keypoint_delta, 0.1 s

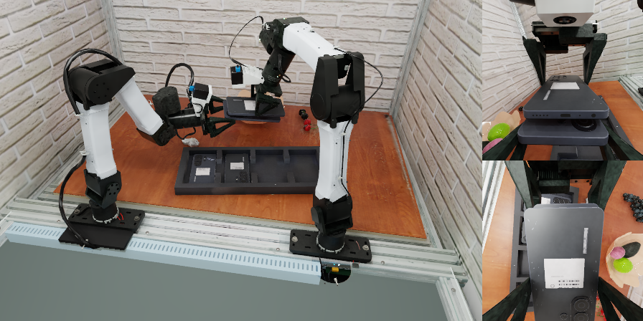R 45 460 912, -38 91 16, -12 -22 97, 78. L -33 490 912, 99 -9 10, 12 22 -97, 78. Camera 701, 0 59 81, 100 0 0

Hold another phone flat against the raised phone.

R497495499489489542501505461 L501501500494491536506509457
